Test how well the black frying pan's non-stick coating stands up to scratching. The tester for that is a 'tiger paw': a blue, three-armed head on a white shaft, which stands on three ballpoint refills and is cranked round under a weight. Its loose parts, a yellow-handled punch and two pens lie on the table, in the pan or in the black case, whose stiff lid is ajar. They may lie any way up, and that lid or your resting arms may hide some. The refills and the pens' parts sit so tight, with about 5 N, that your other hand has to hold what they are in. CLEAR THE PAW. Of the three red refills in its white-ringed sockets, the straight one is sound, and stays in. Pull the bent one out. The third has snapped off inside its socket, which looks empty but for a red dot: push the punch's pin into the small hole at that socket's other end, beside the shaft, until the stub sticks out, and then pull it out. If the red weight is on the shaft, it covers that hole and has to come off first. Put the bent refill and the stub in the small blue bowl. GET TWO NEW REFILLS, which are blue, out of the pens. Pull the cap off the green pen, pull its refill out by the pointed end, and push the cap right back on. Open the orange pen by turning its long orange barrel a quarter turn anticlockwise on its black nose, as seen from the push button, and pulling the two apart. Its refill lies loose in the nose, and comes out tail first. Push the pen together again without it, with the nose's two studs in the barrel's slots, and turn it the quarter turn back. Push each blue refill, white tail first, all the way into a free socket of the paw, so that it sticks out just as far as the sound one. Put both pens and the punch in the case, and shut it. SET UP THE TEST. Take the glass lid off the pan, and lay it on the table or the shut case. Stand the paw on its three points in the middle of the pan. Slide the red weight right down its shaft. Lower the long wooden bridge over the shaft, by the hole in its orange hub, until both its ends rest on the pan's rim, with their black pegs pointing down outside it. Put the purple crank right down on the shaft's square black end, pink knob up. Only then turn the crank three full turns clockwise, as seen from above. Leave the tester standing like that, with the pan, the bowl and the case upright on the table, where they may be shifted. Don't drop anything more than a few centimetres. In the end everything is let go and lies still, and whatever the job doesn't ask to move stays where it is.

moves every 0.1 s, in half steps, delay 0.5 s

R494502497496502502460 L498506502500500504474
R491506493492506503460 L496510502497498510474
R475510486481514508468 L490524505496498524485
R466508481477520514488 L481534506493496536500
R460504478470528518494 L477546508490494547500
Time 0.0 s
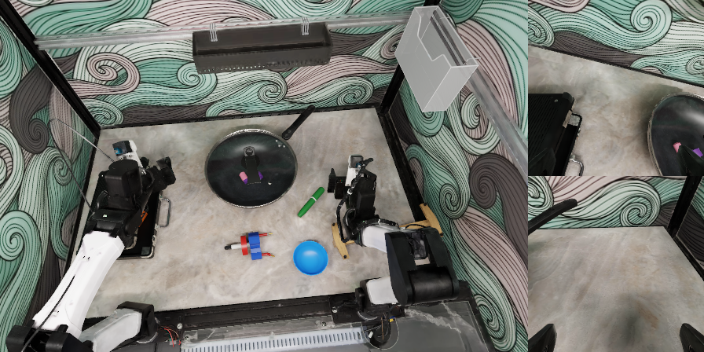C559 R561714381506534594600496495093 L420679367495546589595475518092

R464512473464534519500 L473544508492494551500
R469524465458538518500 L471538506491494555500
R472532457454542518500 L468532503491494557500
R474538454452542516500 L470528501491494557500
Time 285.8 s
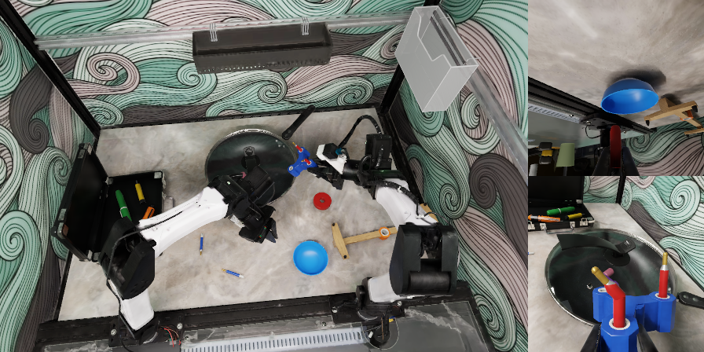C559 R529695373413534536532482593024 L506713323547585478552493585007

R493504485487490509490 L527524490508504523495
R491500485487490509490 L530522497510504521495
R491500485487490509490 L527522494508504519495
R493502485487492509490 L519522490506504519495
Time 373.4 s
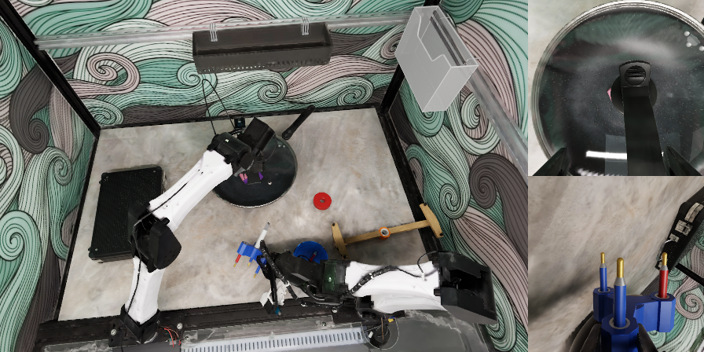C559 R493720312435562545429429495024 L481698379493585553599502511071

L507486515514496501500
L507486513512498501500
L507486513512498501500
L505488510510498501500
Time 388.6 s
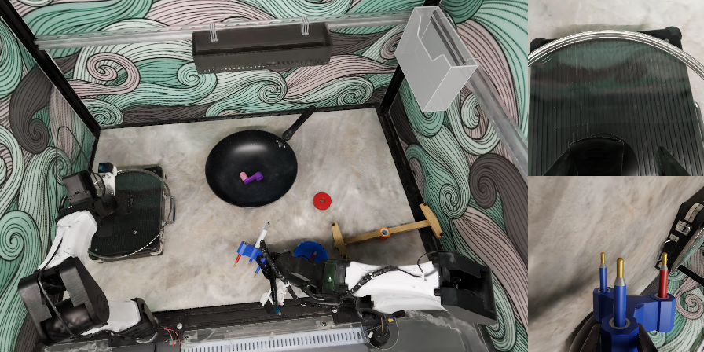C559 R493720312435562545429429495024 L386715359496580560600500506060

L494500497
L488494495
L485486493
L483456487
L487426483
L513402491508510503500
L538390499512518503500
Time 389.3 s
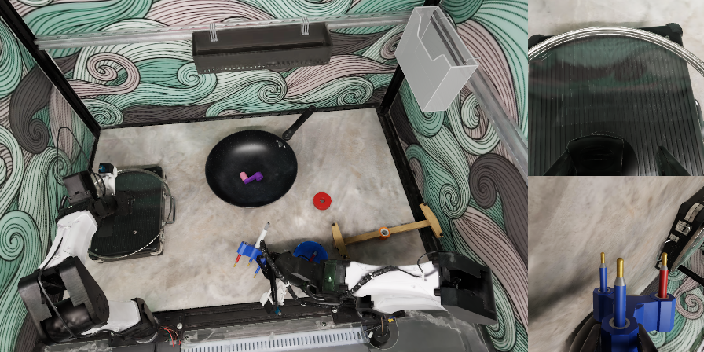C559 R493720312435562545429429495024 L386716359497581559600500506060

L565410514510526503500
L584438521508530501500
L592458528506530501500
L588468530508530501482
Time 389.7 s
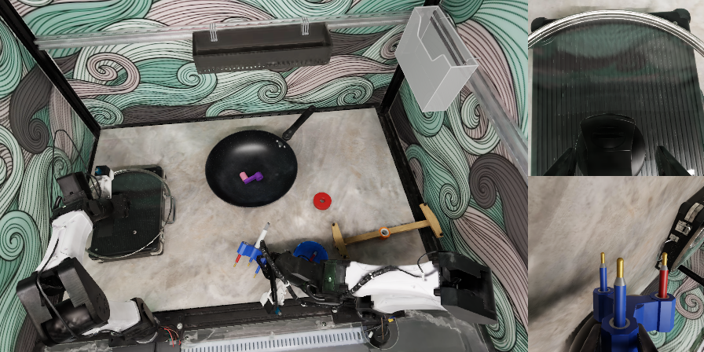C559 R493720312435562545429429495024 L385712355497583556600499507060

L583468537510528501482
L581474543510526501490
L553476537510518501500
L553484539510518501500
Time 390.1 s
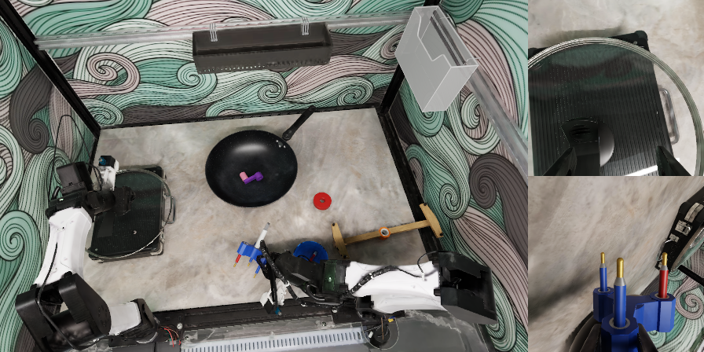C559 R493720312435562545429429495024 L398704357506583556600499490057

L559486543512520501500
L572490550514524501500
L556482547516518499500
L554480549518518500500
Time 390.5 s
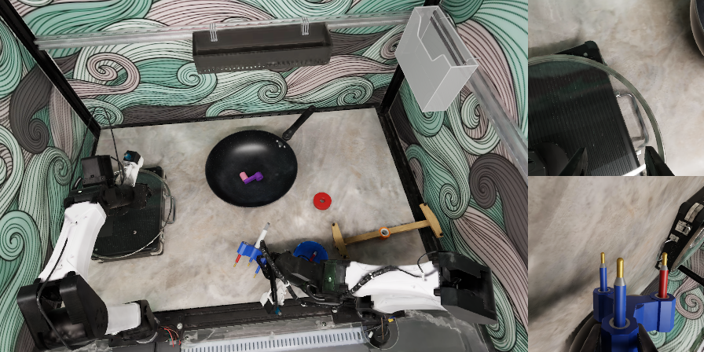C559 R493720312435562545429429495024 L411705360515583553597498476043

L560480553518520500500
L575488557518524500500
L562484547516520499500
L560480549516520497500
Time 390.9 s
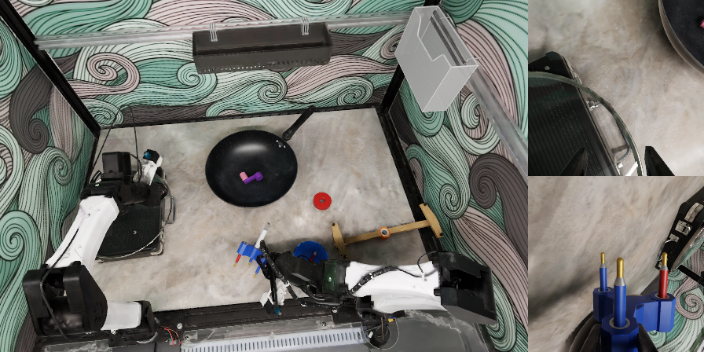C559 R493720312435562545429429495024 L420708362520584550594498465043

L566476554518522498500
L581480559518526498500
L568482546516522497500
L568482546516522495500
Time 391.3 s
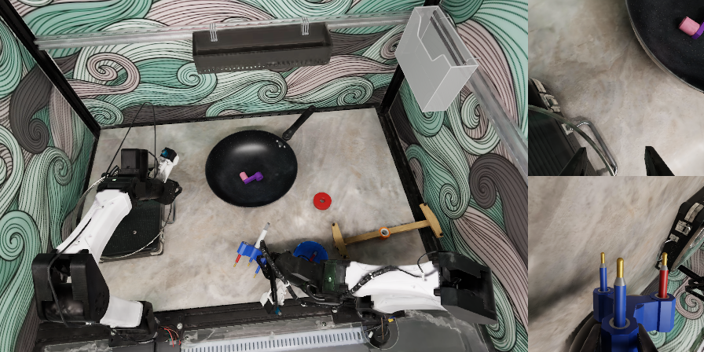C559 R493720312435562545429429495024 L430712366526584548590498456043

L570482548516524495500
L583484557516528495500
L570482546516524495500
L570486544514524495500
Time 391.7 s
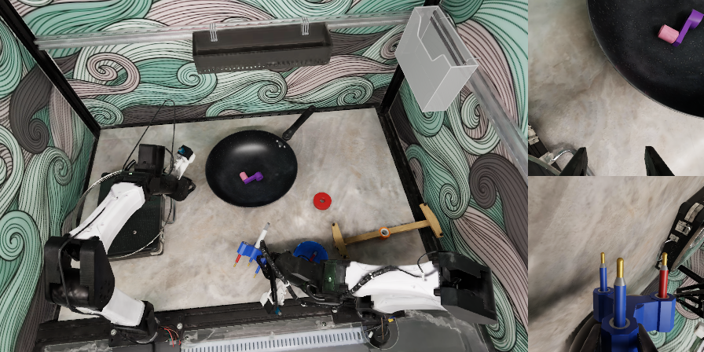C559 R493720312435562545429429495024 L440714370531584545584498446043

L572488544515524493500
L586496552515528493500
L569492540514522495500
L567498538512522495500
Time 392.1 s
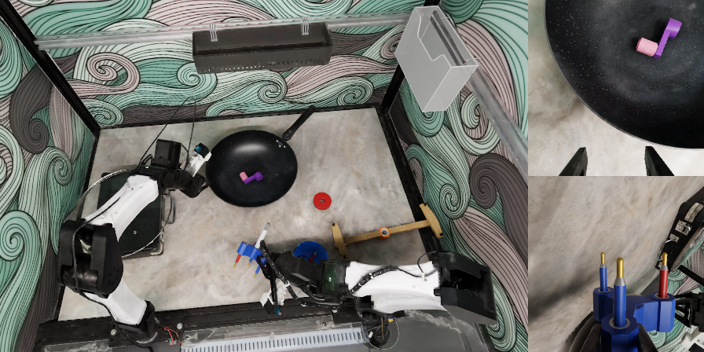C559 R493720312435562545429429495024 L451717375537583542577498436043

L569500542515522493500
L580508549515526493500
L567504538513522493500
L561504533513520493500
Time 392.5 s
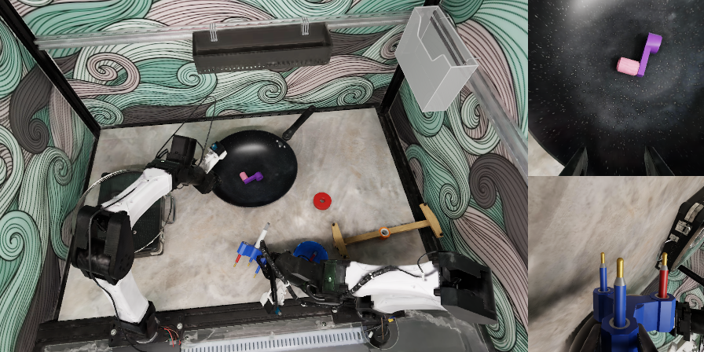C559 R493720312435562545429429495024 L460720378541583538569498428043

L553498533513516493500
L555496537515516493500
L553498533513516493500
L546496528513514493500
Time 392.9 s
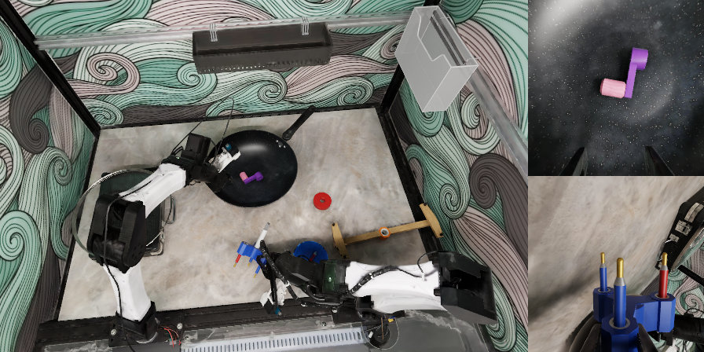C559 R493720312435562545429429495024 L469726382545583534562498421043

L538492529511512493500
L530484527511510493500
L530484525511508493500
L528486521511508493500
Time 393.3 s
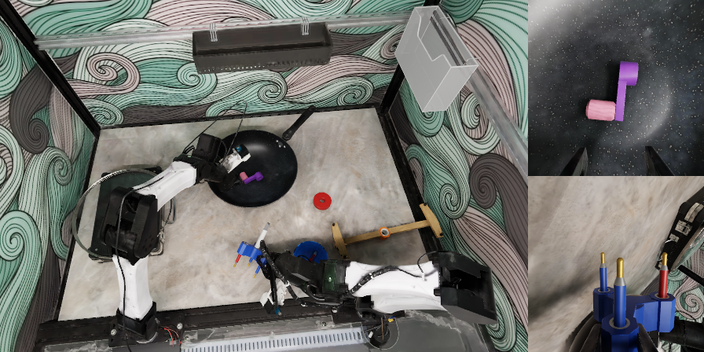C559 R493720312435562545429429495024 L474729384547582532557499418043

L530490521509508493500
L532492523511510493500
L532490523511510493500
L528486521510508495500
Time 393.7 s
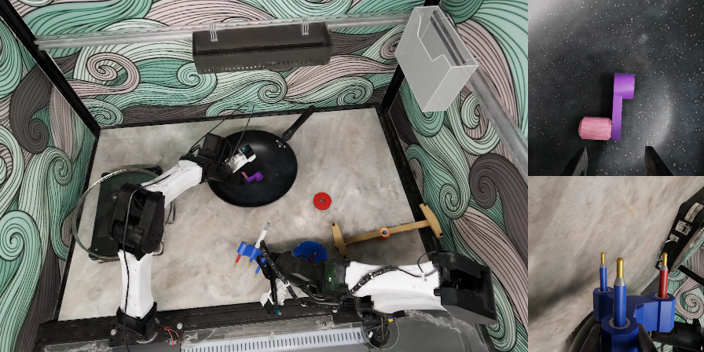C559 R493720312435562545429429495024 L477731386549582531555499416043

L524480520510506495500
L520478520511504493500
L517480517508504495500
L517480517508504495500
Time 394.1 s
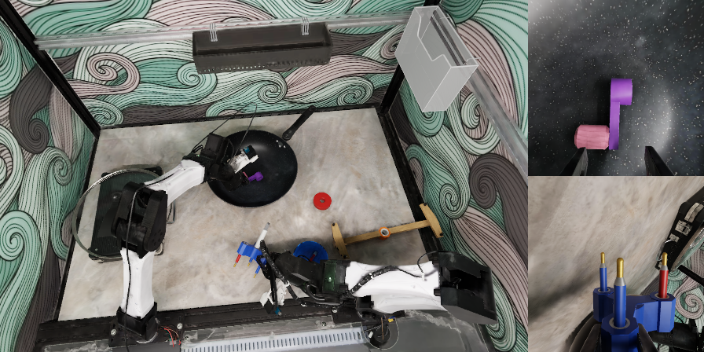C559 R493720312435562545429429495024 L478733386550582529552499415043

L517480517508504495500
L515484513506504495500
L509492509504502496500
L506498504
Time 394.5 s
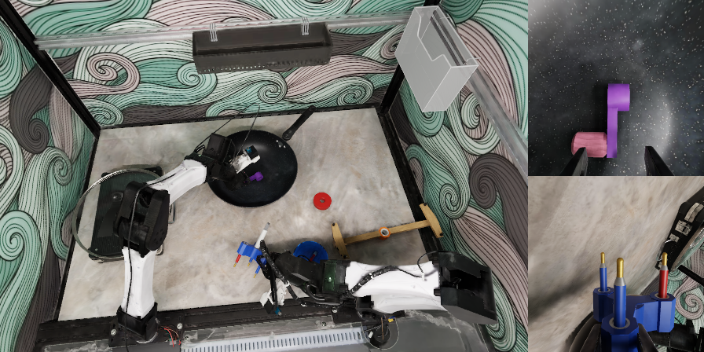C559 R493720312435562545429429495024 L479733386550581529552499414043

hold
hold
hold
hold
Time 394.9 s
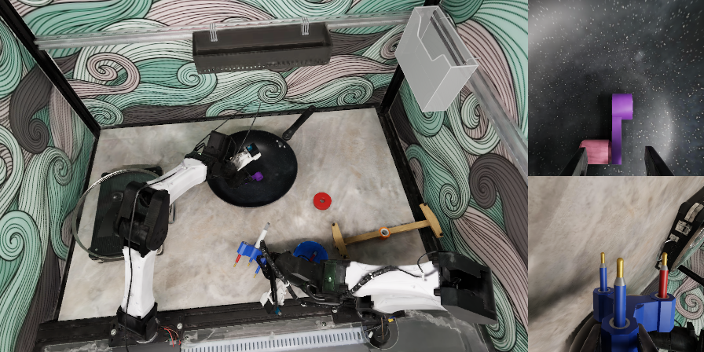C559 R493720312435562545429429495024 L481730388552579531550501414043

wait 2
L510510503500500498500
L522520506503502494500
L531532509503502494500
L533536509501502494500
L529530511
L523520514501498494500
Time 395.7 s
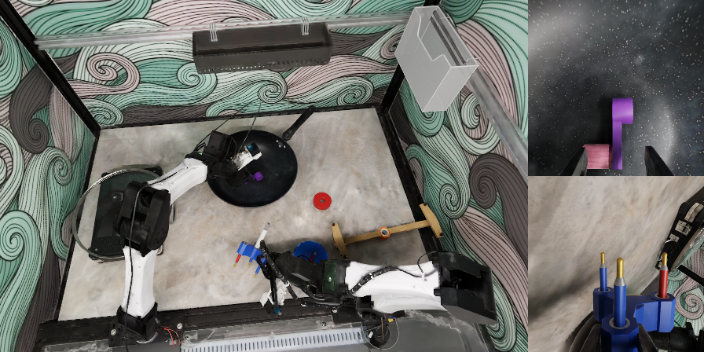C559 R493720312435562545429429495024 L482731389553579532550501413043

L517510513503498494500
L513508511503498494500
L511508507
L511510507
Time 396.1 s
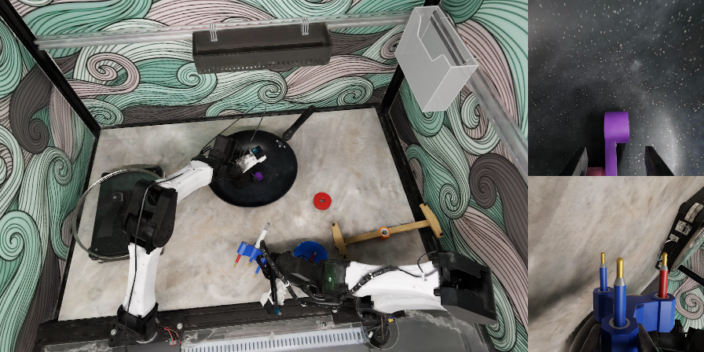C559 R493720312435562545429429495024 L486737389555578530548501412043

L512512505
L511512507
L508510505
L504508504
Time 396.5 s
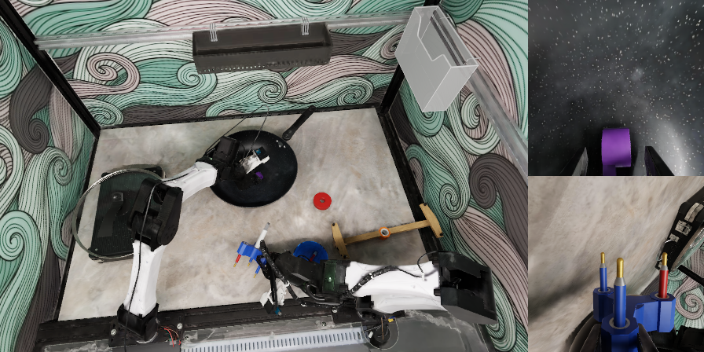C559 R493720312435562545429429495024 L489739391556576532548501412043

L500504502
hold
hold
L500502502498496500460
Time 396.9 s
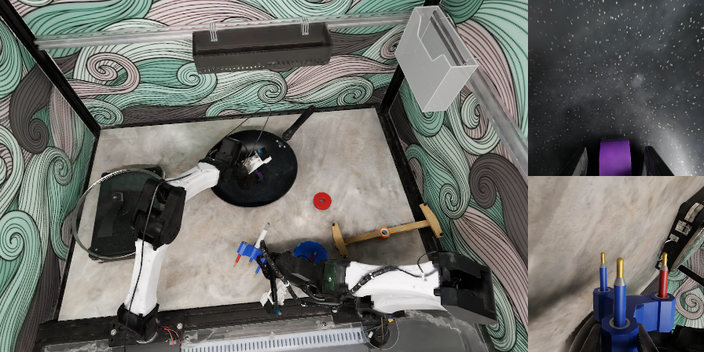C559 R493720312435562545429429495024 L491740392557576532547501412043

L500502500498496500460
L500502500498498500479
L496506498498498502482
L496506498498498502482
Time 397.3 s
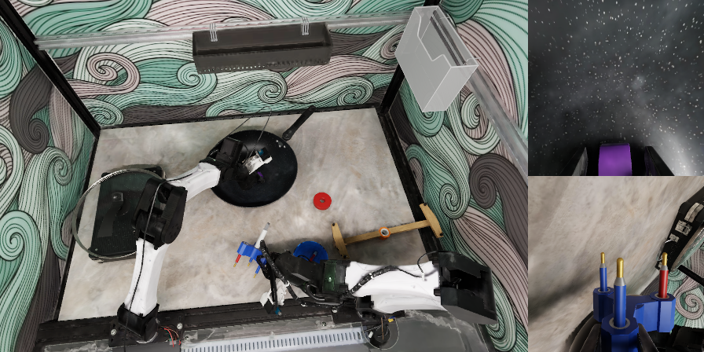C559 R493720312435562545429429495024 L491741392557576532548501412033

L496504500500500502482
L496502500
L496502500
L496502500
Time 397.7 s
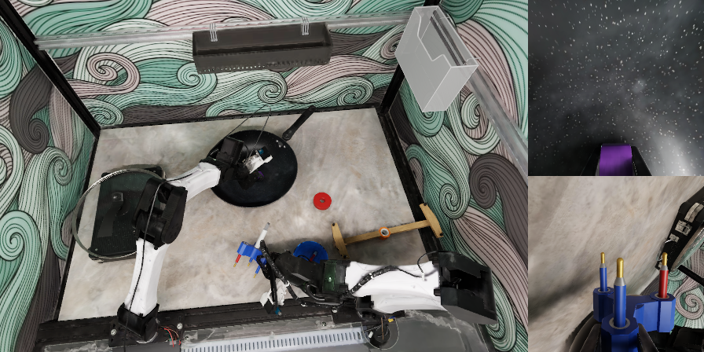C559 R493720312435562545429429495024 L491740392557576532548500412020

L496502500
L496502500
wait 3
L498490498
L498480498
L495446490
L491414483
L483378462502504504490
L478342450508506505490
L485360463512506501490
L477376444510508503490
